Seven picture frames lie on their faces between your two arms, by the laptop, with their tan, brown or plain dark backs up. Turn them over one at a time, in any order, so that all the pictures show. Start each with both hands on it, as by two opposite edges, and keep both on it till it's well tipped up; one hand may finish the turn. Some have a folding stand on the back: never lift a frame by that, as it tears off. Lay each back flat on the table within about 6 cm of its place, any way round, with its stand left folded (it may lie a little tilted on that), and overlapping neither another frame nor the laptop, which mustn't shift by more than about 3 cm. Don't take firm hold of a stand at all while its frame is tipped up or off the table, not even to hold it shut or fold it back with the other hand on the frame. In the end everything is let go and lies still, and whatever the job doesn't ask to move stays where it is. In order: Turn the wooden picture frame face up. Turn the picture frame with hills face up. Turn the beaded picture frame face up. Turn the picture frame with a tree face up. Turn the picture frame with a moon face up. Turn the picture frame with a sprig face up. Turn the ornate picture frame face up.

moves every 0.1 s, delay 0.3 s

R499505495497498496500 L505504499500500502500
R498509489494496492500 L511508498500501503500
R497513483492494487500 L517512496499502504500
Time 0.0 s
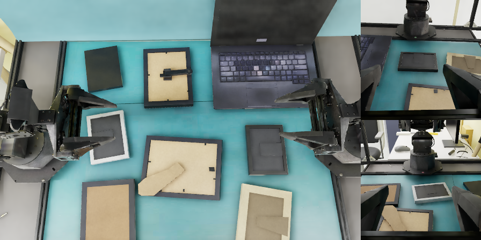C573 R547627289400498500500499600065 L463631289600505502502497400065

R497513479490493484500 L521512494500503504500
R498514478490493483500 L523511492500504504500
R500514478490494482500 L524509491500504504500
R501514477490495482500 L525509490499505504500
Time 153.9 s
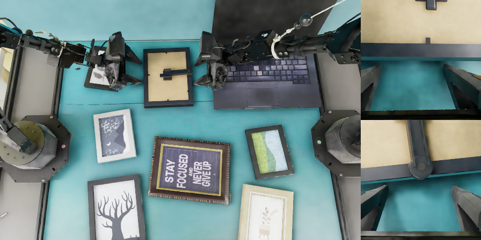C573 R508703351431573504505500600065 L465703354576565504506499400065

R496502497 L501501498
R496501497 L501501498
R495501496 L503501497
R494501494 L505501496
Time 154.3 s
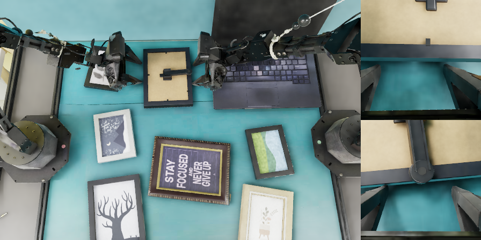C573 R507703351431572503504499600065 L465703354576565504506499400065

R493500494 L506501496
R492500492 L507500496500500502500
R492500492 L507500495
R493500493 L507500495
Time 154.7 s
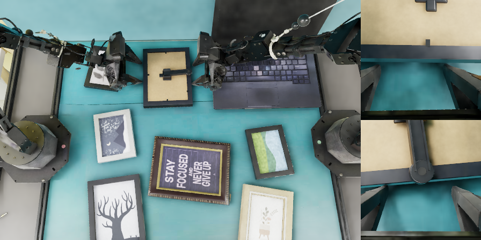C573 R507703351431573503504499600065 L465703354575566504506499400065

R493500492 L507500495
R492500492 L507500495
R492500492 L507500495
R492500492 L507500495
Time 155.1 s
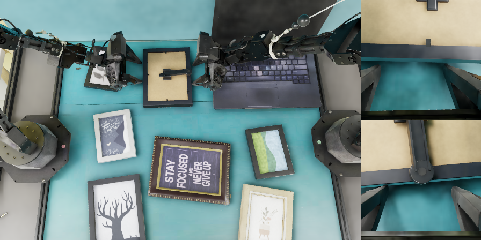C573 R507703351432573503504499600065 L465703354574567505507499400065

R493500493 L507500495
R492500492 L507500494
R492500492 L507500495
R492500492 L507500495
R492500492 L506500495
R492500492 L507500495
R492500492 L507500495
R491498491 L510497496
R489496490 L513494496499501502500
R489496491 L516489495494501501500
R490497491 L519485494489501498500
R490497490 L519483492483502496500
R489496490 L519481492480502494500
R489496490 L521480490480506495500
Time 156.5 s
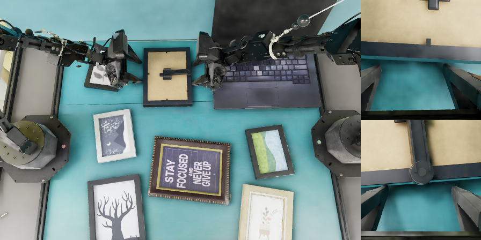C573 R507703351432573504505499600065 L465703354572570503509496400064

R489496490 L521480488482509496500
R491497491 L519481490489515495500
R492497493 L516484491495519494500
R493498493 L511485492499520493500
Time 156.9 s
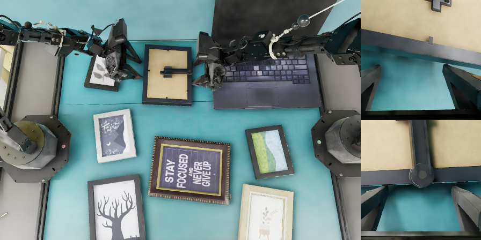C573 R507703351432573504505499600065 L465700355573568489510473404064

R493498493 L505485494500518492500
R494498494 L505484496500516489500
R495499496 L504484498500513486500
R496499497500499500500 L506482501501507487500
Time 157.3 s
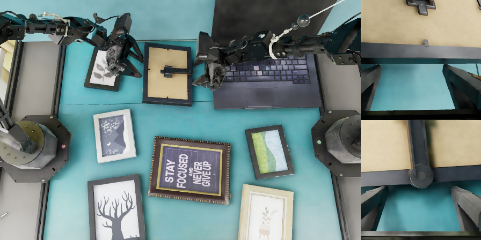C573 R507703351432573504505499600065 L467697354572563470491466406064

R497500497 L508480503502502490500
R497499498 L510481503503500493500
R498499499 L508484503503500495500
R498500498 L508484502503501496500
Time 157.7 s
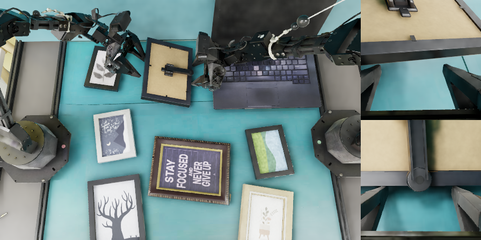C573 R506703351432573504505500600065 L468693352574554460474468409064

R498499499 L508482501503501496500
R498499499 L509480501503500496500
L510479501503500496500
L510478501503500496500
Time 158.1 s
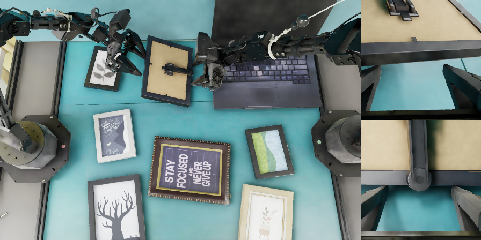C573 R506703351432573504505500600065 L469692353576552460474468409064

L508481501503501496500
L506483501503501497500
L505485501503501497500
L505485502503501497500
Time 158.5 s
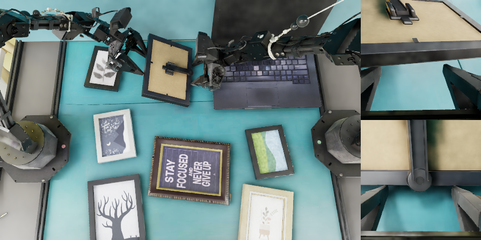C573 R506703351432573504505500600065 L471690353577551461474469409064

L504485501503500497500
L504486501502500497500
L503489501
L501494502
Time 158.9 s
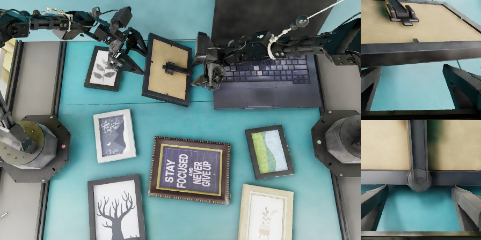C573 R506703350432573503505500600065 L471689353577550461473470409064

L501497502
R502500502 L500498501
R502500502
R502500502
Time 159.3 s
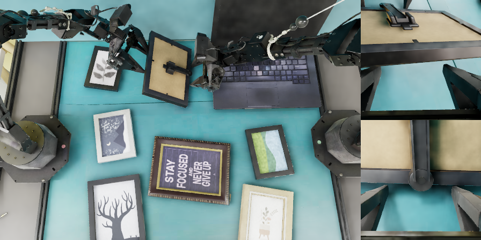C573 R505703350432573503504500600065 L472686353578549461473471408064

R502500502
R502500502
R502500502
R501500502
R501500502
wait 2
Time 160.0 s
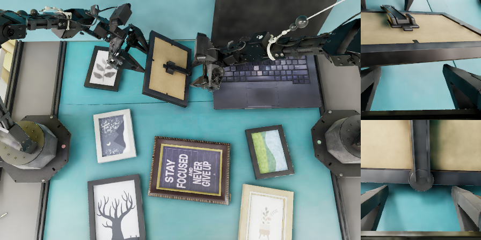C573 R505703350432573503504500600065 L472686353578549461473471408064

R500497501 L502495500501499499500
R500495501 L504490500501497498500
R488492502 L502485500504494496500
R476489503500501502500 L500483499507491495500
R466489503501500504500 L494486499508489495500
R462492499501499504500 L489490500508489495500
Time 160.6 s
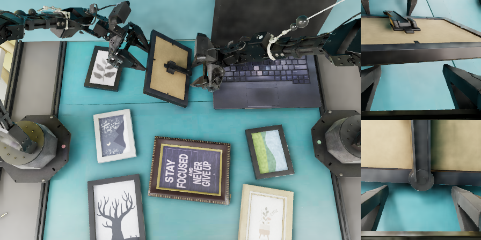C573 R505702350433574503505501600065 L473682354581548465475475407064

R461495498500499504500 L484494501508489496500
R461497498500499504500 L480497502507489498500
R461497498501498504500 L479497502506490499500
R461497497501498504500 L479498501505492499500
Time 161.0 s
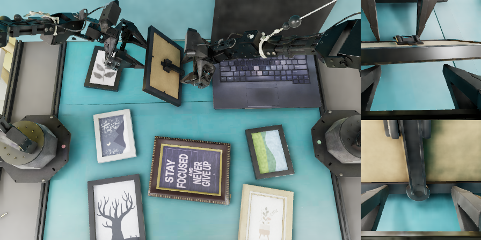C573 R494699352429571504506500600065 L471677353587545480484488402064

R461497497501499504500 L478500501504494500500
R460495497501499505500 L477501501503495500500
R461495497501499505500 L476502500501496501500
R461494498501500506500 L475502500499497501500
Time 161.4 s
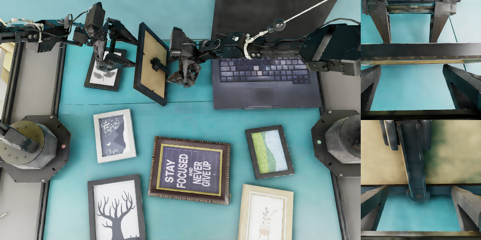C573 R484699352427568503505500600065 L465674354590544491492496400064

R465493498501499506500 L478503499
R470493498501500507500 L481504498
R487482498500500506500 L488506498
R502471497500500506500 L494507497
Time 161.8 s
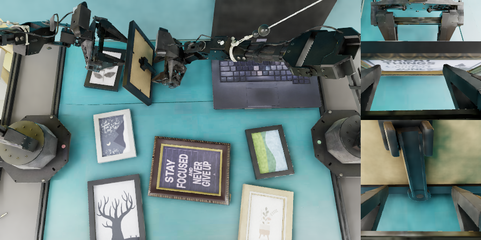C573 R472699352424564504505500600065 L458672355590543497497500400064

R511459497501499507500 L497507497
R515449499501500508500 L497507496
R516449502500501508500 L497507497
R517450504500501508500 L499507497
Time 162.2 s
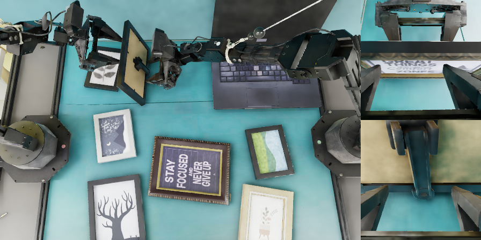C573 R470697351421561503504501600065 L455672355590543497497500400064

R518451502501501509500 L500507498
R517452501501501509500 L502505498
R510466501501501507500 L503505499
R504479501501501505500 L504505499
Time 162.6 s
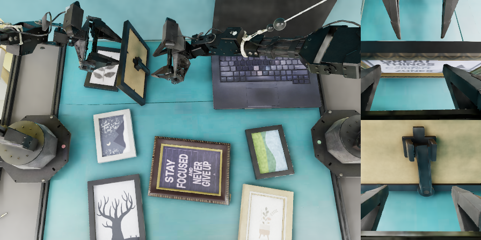C573 R476684351416555502503501600065 L454672354590544497497500400064

R501489500 L506505498
R500489500 L507505498
R499488500 L516505498
R499488501 L526505498
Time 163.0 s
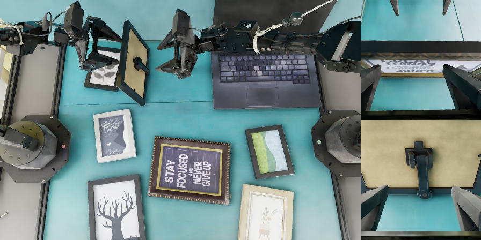C573 R479676351413550503504501600065 L455672355590544498497500400064

R499491500 L536505497
R499495500 L540504498
R500497500 L534504499
L527504500499501501500
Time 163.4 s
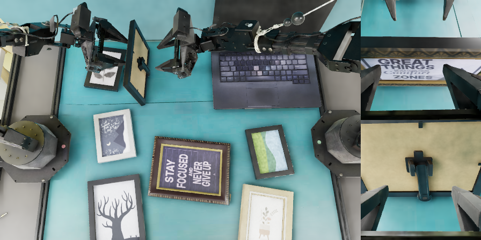C573 R479674351413549504504500600065 L460672354590544497497499400064

L503510502499500503500
L481517504499499505500
L473519504499499505500
L471526504499499506500
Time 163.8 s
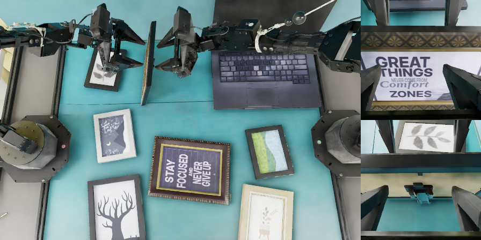C573 R479673351413548504504500600065 L471672353590544496496499400064

L474534501499499508500
L478534499498500508500
L486539498498500511500
L493545499499500514500
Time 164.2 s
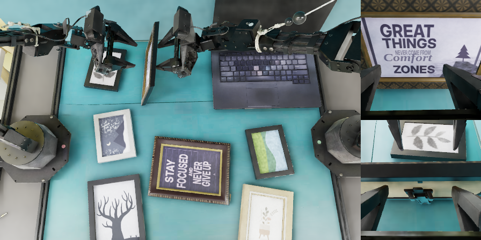C573 R479673351412548504504500600065 L463678354587549497497500400064

L497534498499500510500
L502535495499501511500
L505540496499501513500
L505532497499501510500
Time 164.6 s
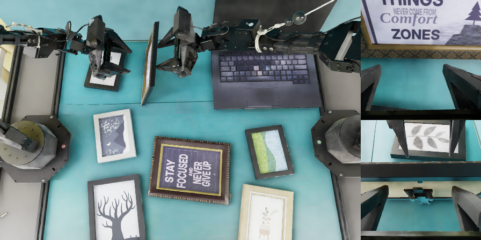C573 R479673351412548504504500600065 L458689355581559498498500400064

R507504500500500498500 L511523498499501507500
R513507500500500497500 L515520499499500506500
R516510500499500496500 L515515498500501505500
R515512499499500496500 L511510497499501503500
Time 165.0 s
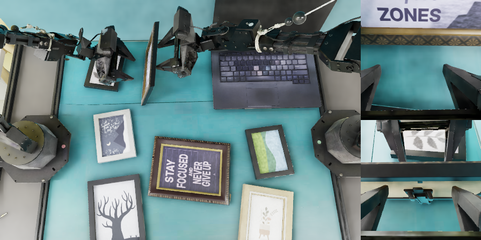C573 R480674351413548504504500600065 L459699354574568498498499400064

R518517499500500494500 L506506499
R522522498500500493500 L502505501
R525527498499500492500 L502505500
R527530498499500492500 L502505499
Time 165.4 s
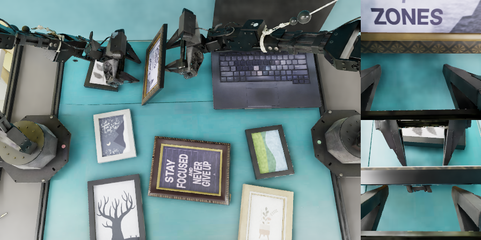C573 R485677351415553504504500600065 L463702354571571497497499400064

R526532498499500492500 L501505499
R524533498499500493500 L501505499
R519534498499500493500 L501503499
R516536498499501493500 L501502499
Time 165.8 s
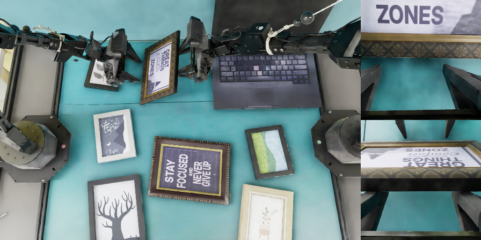C573 R494687351421561503504500600065 L464702354571571497498499400064

R512532498498501493500
R509530497498500494500
R507529497498500495500
R506525497498500496500
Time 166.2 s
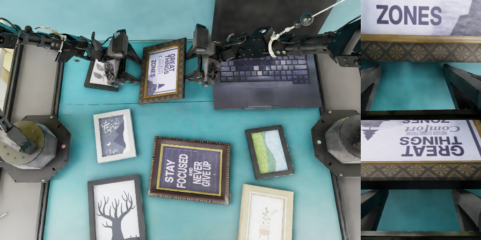C573 R499693351424565504504498600065 L464703354570571497497498400064

R507519497498500497500
R509515497498500498500 L501500500
R511513496498500498500
R511511496497500498500
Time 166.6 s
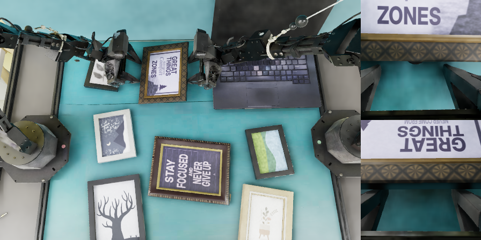C573 R501699351426567504504498600065 L464703354570571497497498400064

R507508497
R506503497 L499500500
R507501497 L498500500
R508501497 L497500500
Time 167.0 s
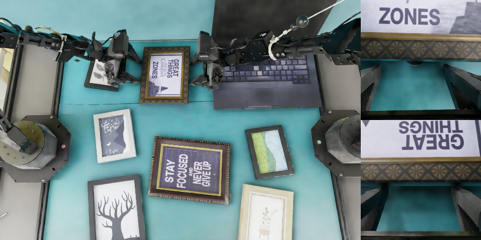C573 R504701351427568504504499600065 L464703354570571497497498400064

R506502498 L498500499
R504503498 L498500499
R502504498 L498500499
R502504498 L498500500
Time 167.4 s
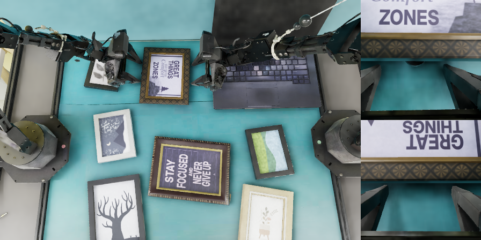C573 R506701350427568503504500600065 L464703354570571497497498400064

R501504498 L498500500
R502505498
R501504498
R501504499
R501503499 L498500500
R501503499
R501503499
R501502500
R500502500
R500502500
R500502500
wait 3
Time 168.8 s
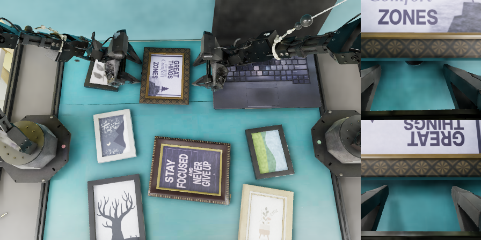C573 R507701350427569503504500600065 L464703354570571496497498400064

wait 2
R501493500 L498492501
R503487500501500502500 L495484500
R503475500501500504500 L495473501501500496500
R503463501502501507500 L495466501501500493500
R516459494501500505500 L498465501500500494500
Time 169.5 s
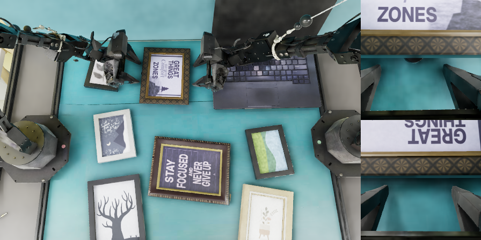C573 R508701349428569502504501600065 L462702354570572496498497400064

R528459486 L501466500500500497500
R537461480 L503466499
R541464478500500500500 L503464500
R538468479 L505465502502502498500
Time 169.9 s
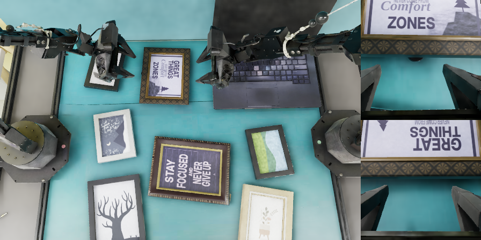C573 R511692348425566502504501600065 L460692354573568497499497400064

R534471481 L505467502502502499500
R527478484501500501500 L505473503
R522483487 L505477503502501499500
R513492492 L505485503
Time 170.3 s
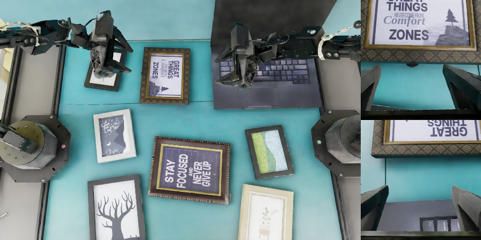C573 R526678341425566502504501600065 L460681353573568497499497400064

R506496497 L505489504502501498500
R502500499 L506492504
L506493504
L505493504
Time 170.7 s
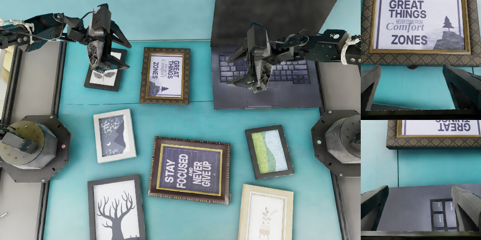C573 R531674338424565503504500600065 L460677353573568497499497400064

L505494503
L504495503
L503497501
L502498501
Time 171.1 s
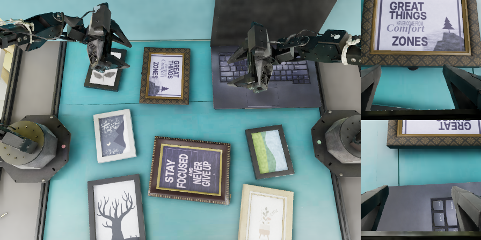C573 R531674337424565503504500600065 L460676354573568497498498400064

hold
hold
hold
hold
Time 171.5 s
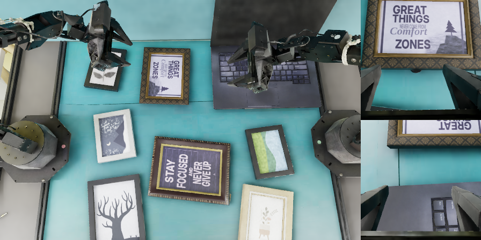C573 R531674337424565503504500600065 L461675354574567498499498400064

hold
hold
hold
hold
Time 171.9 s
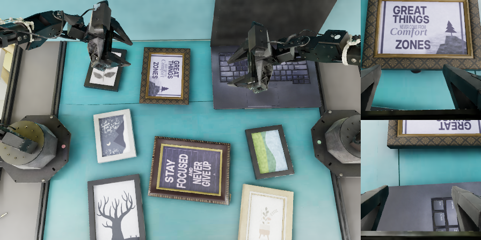C573 R531674337424565503504500600065 L461675354574567498498498400064

hold
hold
hold
hold
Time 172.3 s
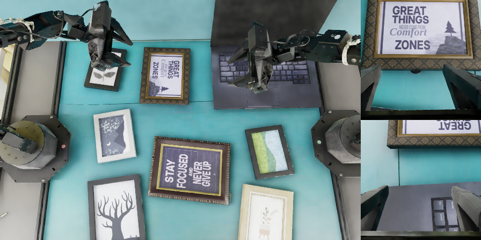C573 R531674337424565503504500600065 L461675354574567498498498400064

hold
hold
hold
hold
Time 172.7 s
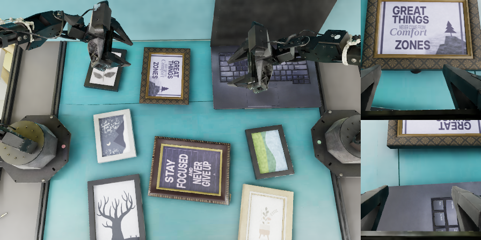C573 R531674337424565503504500600065 L461675354574567498498498400064

done
